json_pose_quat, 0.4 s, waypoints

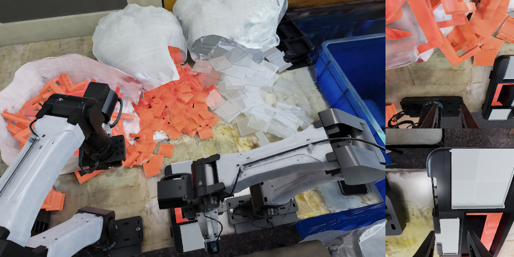R 14 -48 48, -1 1 -100, 1 100 1, 42. L 150 163 138, -1 1 -100, -1 -100 -1, 29. Camera -121 1 739, 49 -9 -87, -19 -98 0
{"right": {"position": [0.014, -0.048, 0.048], "rotation": [0.003, -0.006, -1.000, -0.005], "gripper": 0.042}, "left": {"position": [0.150, 0.163, 0.138], "rotation": [0.003, -1.000, 0.003, 0.003], "gripper": 0.029}}

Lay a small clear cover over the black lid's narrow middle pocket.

{"right": {"position": [0.038, -0.056, 0.117], "rotation": [0.004, -0.071, -0.997, -0.001]}, "left": {"gripper": 0.028}}
